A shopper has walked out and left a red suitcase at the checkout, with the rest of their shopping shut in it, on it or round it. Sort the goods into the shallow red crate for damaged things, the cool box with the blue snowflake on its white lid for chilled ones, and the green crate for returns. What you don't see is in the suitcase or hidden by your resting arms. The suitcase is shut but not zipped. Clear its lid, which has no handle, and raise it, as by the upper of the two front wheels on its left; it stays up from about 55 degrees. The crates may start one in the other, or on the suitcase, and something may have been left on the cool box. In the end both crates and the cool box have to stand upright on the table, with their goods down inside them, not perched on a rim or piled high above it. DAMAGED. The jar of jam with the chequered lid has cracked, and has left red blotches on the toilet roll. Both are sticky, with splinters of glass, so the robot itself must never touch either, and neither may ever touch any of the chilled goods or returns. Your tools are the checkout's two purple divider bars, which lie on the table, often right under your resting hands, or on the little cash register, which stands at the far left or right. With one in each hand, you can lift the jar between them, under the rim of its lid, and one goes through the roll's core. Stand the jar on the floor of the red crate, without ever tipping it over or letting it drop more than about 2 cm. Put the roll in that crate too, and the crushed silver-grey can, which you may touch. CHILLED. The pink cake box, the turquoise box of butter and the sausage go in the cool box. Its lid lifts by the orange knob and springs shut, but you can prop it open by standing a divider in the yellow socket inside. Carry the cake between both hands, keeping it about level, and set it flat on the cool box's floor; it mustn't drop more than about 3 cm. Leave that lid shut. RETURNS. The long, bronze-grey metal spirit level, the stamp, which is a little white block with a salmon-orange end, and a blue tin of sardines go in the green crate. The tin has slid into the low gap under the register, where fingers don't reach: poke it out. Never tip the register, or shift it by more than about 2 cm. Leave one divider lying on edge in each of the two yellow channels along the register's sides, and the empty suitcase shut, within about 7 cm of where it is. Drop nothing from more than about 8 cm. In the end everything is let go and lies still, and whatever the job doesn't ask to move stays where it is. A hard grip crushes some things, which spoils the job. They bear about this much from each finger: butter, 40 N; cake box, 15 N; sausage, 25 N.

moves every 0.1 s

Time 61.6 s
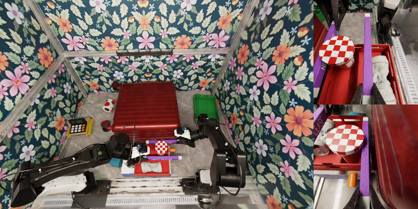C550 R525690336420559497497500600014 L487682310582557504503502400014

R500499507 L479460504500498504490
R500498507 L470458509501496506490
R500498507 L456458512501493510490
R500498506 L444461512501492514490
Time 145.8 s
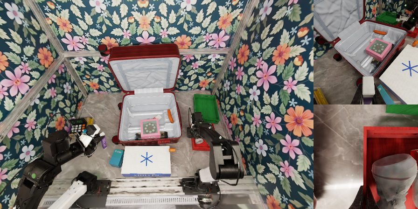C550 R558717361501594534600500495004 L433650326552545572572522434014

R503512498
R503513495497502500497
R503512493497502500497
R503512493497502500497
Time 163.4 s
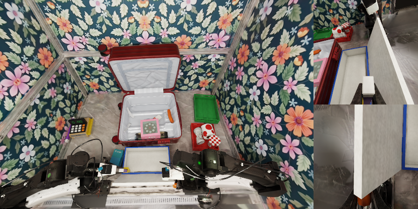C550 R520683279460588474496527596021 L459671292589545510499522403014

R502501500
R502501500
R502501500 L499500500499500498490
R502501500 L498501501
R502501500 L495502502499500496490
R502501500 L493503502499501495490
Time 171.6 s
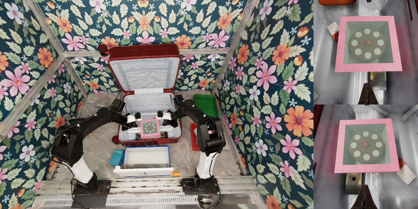C550 R507699369436577494491500600000 L465700366564577510511504401000

R495529506 L502530500
R493525506 L505525500
R491519505 L507519499
R488515503 L508516498497498501500
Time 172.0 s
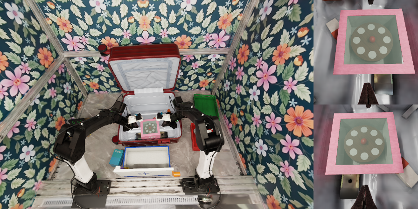C550 R506703370436576495490498600000 L466704368564576512511506401000

R488513501 L510515495496499501500
R488513500498500498500 L510514494496499501500
R491513501497501497500 L508513495495499501500
R493513501497501497500 L506512495495499501500
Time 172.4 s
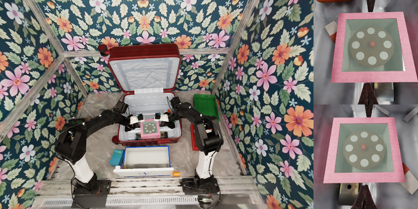C550 R503704370436576495490498599000 L468705368564576511511505401000

R495513502497501498500 L504512496496499501500
R497511503 L503510496496499501500
R497511503 L503509496497499501500
R497510502 L503509496497499501500
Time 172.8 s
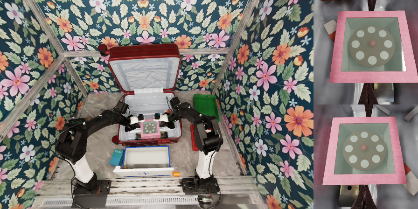C550 R502704370436577495490498599000 L468705368563577511512505401000

R497510502 L503509496497499501500
R498509502 L503509496497500500500
R498504502 L502507496
R497500501 L502505496
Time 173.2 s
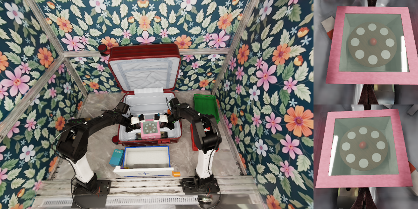C550 R503707370437578494491501600000 L469707368562577511513503401000

R497498501 L501502496
R497498501 L501500496
R497497501 L501499497
R498497501 L501499498
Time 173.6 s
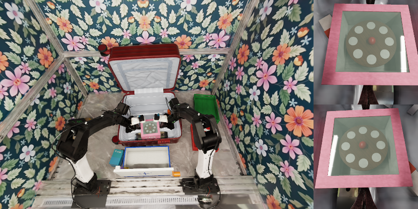C550 R502707370438578494491501600000 L469708367562578510513503401000

R498497501 L502498498
R498497501 L502498498
R498498501 L502498498
R498498500 L502498499
R498498500 L502498499
R498498500 L502498499
R498498500 L501498499
R498498500 L501498499
R498498499 L501498499
R498498499 L501498499
R498498499 L501498499
R498499499 L501498499
R499499499 L501498499
R498498499 L502497500
R497498499 L503497500
R495497499501499502500 L505495501501501498500
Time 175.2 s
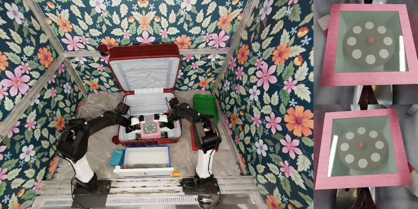C550 R502707371438578494491500600000 L469708367562578509513502401000

R493495499 L507493503502501497500
R491494498501498503500 L509491504503501497500
R489493498501498504500 L511488505504502496500
R487491498501498505500 L513486506505502495500
R485490498501497505500 L515484507505502494500
R484489498502497506500 L517482508506503493500
R483488497502496507500 L519480509507503493500
R482487496502496507500 L520478509508504492500
R480486496502496508500 L522476510509504491500
R480482496502496508500 L522471510509504491500
R480478496502496508500 L522467510509504491500
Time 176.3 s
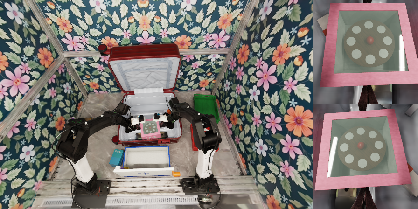C550 R502706371438578495491500600000 L469708367562578509513501401000

R481474496502496508500 L522463510509504491500
R481471494501496508500 L522459510509504491500
R483473492501496508500 L523457512510504490500
R484476490500496508500 L523458512511504490500
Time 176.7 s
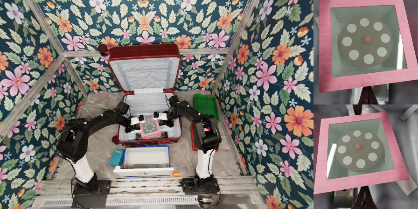C550 R501704373437578496491498600000 L468707366561579507513499401000

R484479489499496508500 L523460513512504489500
R484479489500496508500 L523462513512504489500
R484480489500496508500 L523462513512504489500
R484481489500496508500 L524462513512504489500
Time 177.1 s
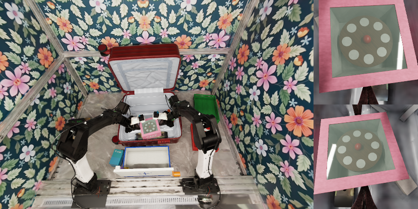C550 R501703373437578496491498600000 L468707366561579506513498401000

R484481489500496508500 L524462513512504489500
R484481489500496508500 L524462514513504489500
R484481489500496508500 L523462514513504489500
R484481489500496508500 L523462514513504489500
R484481489500496508500 L524462514513504489500
R484481489500496508500 L524462514513504489500
R484481489500496508500 L524461514513504489500
R484481489500496508500 L524461514513504489500
R484478489500496508500 L523458514513504489500
R484475489500496508500 L523455514513504489500
R484466489500496508500 L523447514513504489500
R484459489500496508500 L523440513513504489500
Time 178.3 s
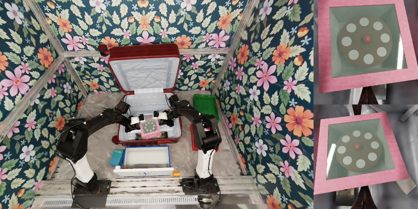C550 R501701373437578495491499600000 L468705366561579506513497401000

R484453488500496508500 L523433513513504489500
R485451487500496508500 L522429512514504489500
R486452485499496507500 L522428511514504489500
R487454483498496507500 L521429510514505488500
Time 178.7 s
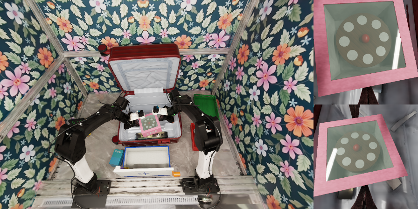C550 R501690374437577498491495600000 L468695366561579506514497401000

R488456482497495507500 L520430510513505489500
R488457480496495507500 L520431509513505489500
R488458480496495507500 L520432509513505489500
R489461481496496507500 L519435508513505489500
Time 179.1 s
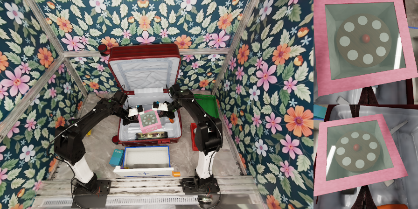C550 R501680374437577498491495599000 L468684366560579506514496401000

R489468481496496506500 L519442508513505489500
R489475481496495506500 L518450507513505489500
R489482482496495506500 L518459507513505489500
R488487484496495507500 L518464507513505489500
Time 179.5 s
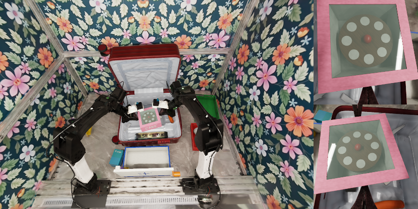C550 R501675373437577498491496600000 L468679366561579506514497401000

R488490485496496507500 L519465507512505489500
R487491486497496507500 L519466507512505489500
R487491487498496507500 L519465507512505489500
R487490487498496507500 L519466507512505489500
R487491487498496507500 L519466507512505489500
R487491487498496507500 L519466507512505489500
R487490487498496507500 L519466507512505489500
R487490487498496507500 L519466507512505489500
R487490487498496507500 L519466507512505489500
R487491487498496507500 L519466507512505489500
R487491483498496507500 L518466503512505489500
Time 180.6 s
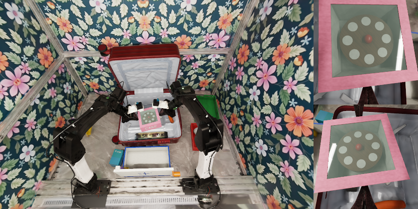C550 R502675373437578497491497600000 L468679366561579506514497401000

R486490478498496507500 L518466498513505489500
R486490466498497507500 L518465486513506489500
R485488457500498508500 L518468475512506489500
R484485451502498508500 L517470468511506489500
